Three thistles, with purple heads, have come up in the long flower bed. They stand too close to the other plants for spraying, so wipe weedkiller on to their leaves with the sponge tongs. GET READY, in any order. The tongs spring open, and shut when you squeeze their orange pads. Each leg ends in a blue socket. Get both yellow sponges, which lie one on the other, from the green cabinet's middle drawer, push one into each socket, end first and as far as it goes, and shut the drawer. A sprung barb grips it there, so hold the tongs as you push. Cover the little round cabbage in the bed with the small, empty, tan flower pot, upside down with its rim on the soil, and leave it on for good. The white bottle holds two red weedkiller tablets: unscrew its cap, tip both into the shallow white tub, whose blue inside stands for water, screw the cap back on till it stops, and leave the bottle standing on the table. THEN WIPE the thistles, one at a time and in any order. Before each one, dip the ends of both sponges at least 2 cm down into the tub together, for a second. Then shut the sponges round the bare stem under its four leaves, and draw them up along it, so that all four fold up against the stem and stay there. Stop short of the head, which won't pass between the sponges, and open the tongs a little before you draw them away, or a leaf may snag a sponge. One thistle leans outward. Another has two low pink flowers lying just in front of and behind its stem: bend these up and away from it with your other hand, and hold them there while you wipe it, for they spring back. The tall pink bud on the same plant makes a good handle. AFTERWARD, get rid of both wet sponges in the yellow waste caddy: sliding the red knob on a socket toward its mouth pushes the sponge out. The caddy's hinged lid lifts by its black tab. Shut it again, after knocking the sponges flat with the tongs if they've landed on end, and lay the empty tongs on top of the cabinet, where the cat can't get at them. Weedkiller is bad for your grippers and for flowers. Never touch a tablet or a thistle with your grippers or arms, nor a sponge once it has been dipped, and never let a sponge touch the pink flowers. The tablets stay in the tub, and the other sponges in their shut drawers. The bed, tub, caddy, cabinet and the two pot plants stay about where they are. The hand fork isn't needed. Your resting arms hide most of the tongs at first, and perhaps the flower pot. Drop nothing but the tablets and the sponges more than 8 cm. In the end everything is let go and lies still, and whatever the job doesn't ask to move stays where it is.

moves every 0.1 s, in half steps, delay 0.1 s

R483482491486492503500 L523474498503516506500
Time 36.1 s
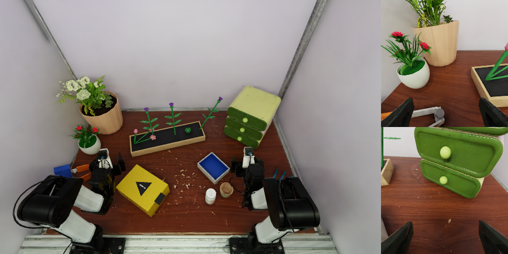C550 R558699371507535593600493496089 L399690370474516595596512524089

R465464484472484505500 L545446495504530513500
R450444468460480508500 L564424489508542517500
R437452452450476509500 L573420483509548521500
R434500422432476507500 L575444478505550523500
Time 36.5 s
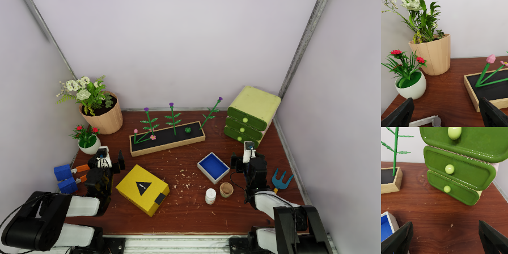C550 R553684371499538593600495503089 L405677368487506599598516512089

R440532402422476505500 L573462475501550524500
R455540413433482503500 L557482479498540518500
R458524413441484501495 L557478473501540518500
R453508413442484500495 L562470469507542519500
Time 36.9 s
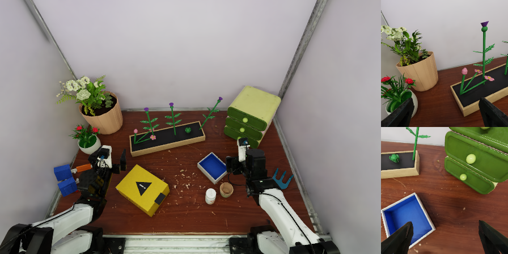C550 R545685360490563577599499514087 L413669365508502600597524492089

R462496431458488502500 L550474474507534516500
R462488434458488499494 L552468470512536516500
R461496427453488498494 L555466464514540517500
R447494427448484495492 L559454455521544519494
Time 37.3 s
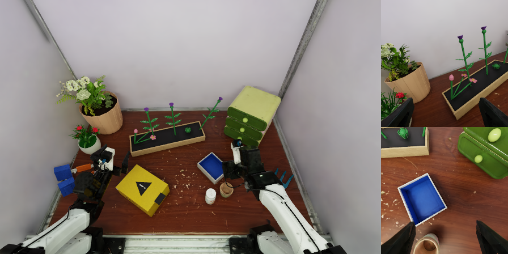C550 R538684352485578561598502522079 L421664361525497597592532477089

R446496429445484492494 L561446448525546520494
R449510430442486486494 L562454446526546522492
R452518430444486482500 L562460446525546523495
R452524427445488478500 L559460446528544523494
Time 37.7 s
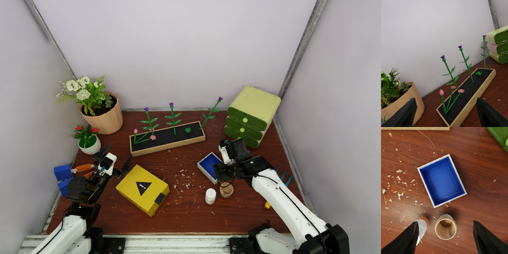C550 R527684344483591537594504533072 L429655353546486587582544463079

R454524425447490476500 L558460445531544523500
R461522424451492475500 L556456443535542525494
R469522424455494474500 L554452440538542525500
R483514430465496478500 L552448439540540525494
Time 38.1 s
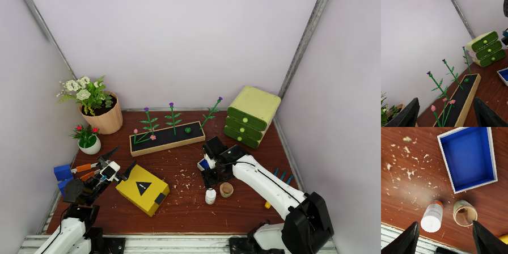C550 R517689335492599512592503540072 L437652346565483574568557454072

R494508439471498481500 L552444436545540524500
R504498458482502487500 L551442438548540524500
R506494472489502491500 L550442439549540522500
R506492483492502494500 L551446440549538522500
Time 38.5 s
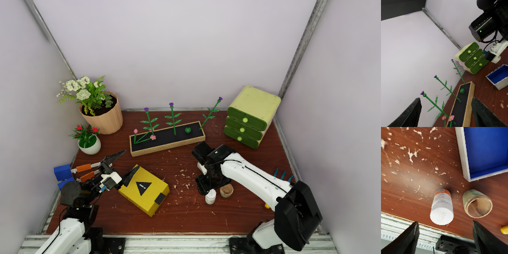C550 R515691329498600503591501541072 L444646338580478556552573454068

R506490486493502496500 L551454443546538522500
R506490489494500497500 L551458446548538521500
R506492489496500496500 L549462450549536520500
R504494490 L549464453549536517500
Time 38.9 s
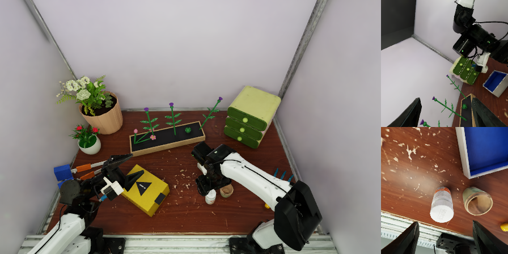C550 R516690329499600502591500541072 L452642331591478535535585461068

R502496493 L548466454549534514500
R502498496 L533468465539524509500
L529472470537520507500
L526476475531516504500
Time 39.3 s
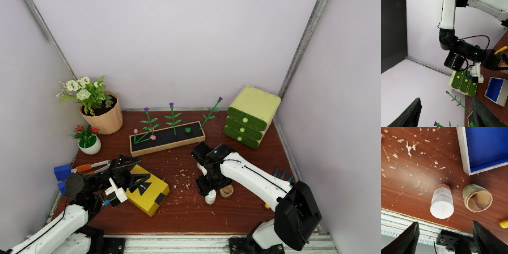C550 R516690328500600501591500541072 L458641326597480517524593472068

L527476477530516502500
L519476485523510501500
L514478489520508500500
L513480490517508500500
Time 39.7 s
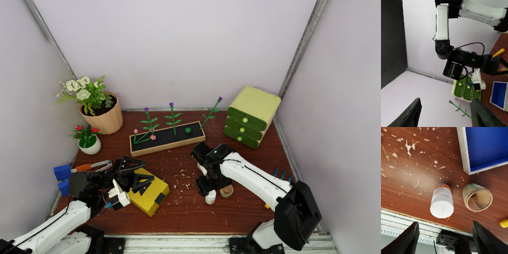C550 R516690328500600500591500541072 L462640323598481508521596480068

L516480490517508500500
L517482489516508499500
L517482489514508500500
L514482492513508499500
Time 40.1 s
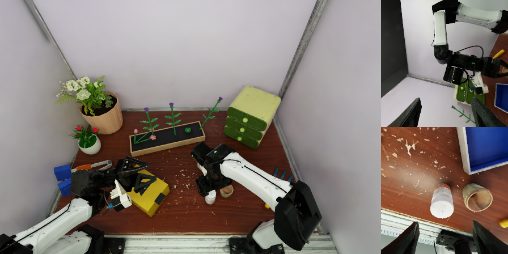C550 R516690328500600500591500541072 L464639322598481502519597485068

L509482497510504499500
L504486502506502500500
L503486500
L501484501
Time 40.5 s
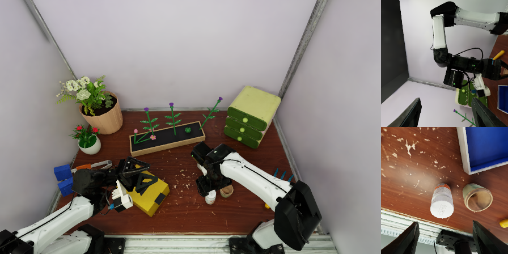C550 R516690328500600500591500541072 L465639321598481499519598488068

L501486501
L501490501
L500496500
hold
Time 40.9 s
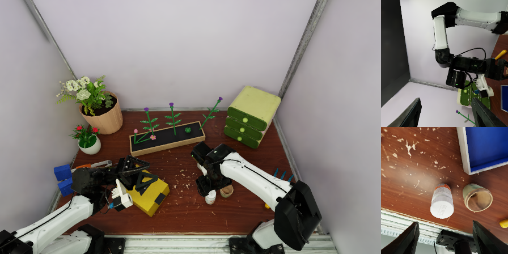C550 R516690328500600501591500541072 L465637321598481499519598489068

hold
hold
hold
hold
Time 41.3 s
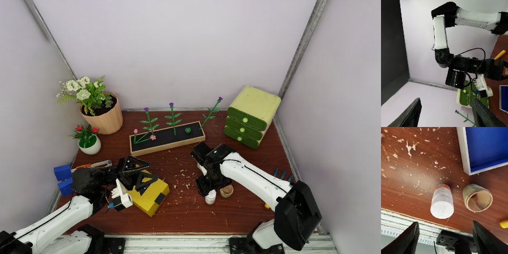C550 R516690328500600501591500541072 L465637321598481499519598489068

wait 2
R496516501
R492528500500498500500
R492534500
R497538497497498500492
R500534497499500499492
